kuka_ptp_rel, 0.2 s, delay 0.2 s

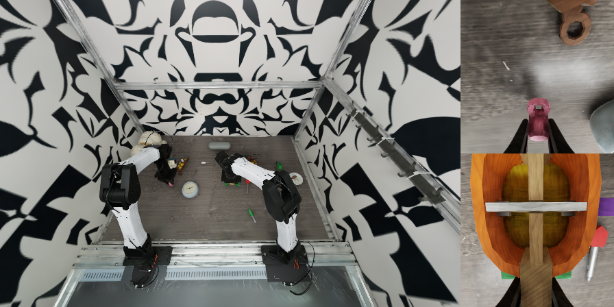R joints 37 114 89 -56 10 43, 343 -75 67, 21 -5 -98, -10 -99 3, 26. L joints -3 119 89 -69 2 2, 345 281 41, -20 -3 -98, -5 -100 4, 19. Camera -54 -57 801, 63 -1 -78, -1 -100 1

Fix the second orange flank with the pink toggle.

R: PTP_REL {A1 -0.86, A2 -1.92, A3 0.72, A4 -1.70, A5 -1.47, A6 -6.57}
R: GRIP(0.0)
L: PTP_REL {A1 -0.82, A2 -0.25, A3 -1.68, A4 7.38, A5 4.16, A6 -5.63}
L: GRIP(0.0)
